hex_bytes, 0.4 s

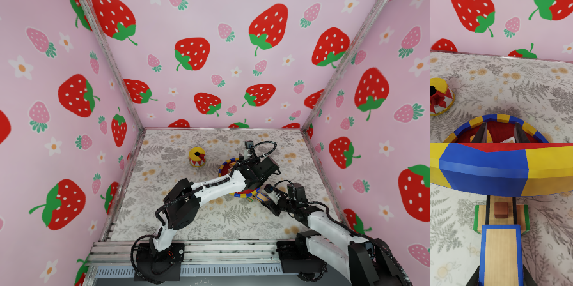R 262 857 331, -59 67 45, 60 1 80, 31. L 142 667 473, -13 37 92, 99 0 14, 25. Camera 904, 1 78 63, 100 -2 0

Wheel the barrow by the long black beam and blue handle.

800800800800800800FFF83D80A7E57F37FF818C2A
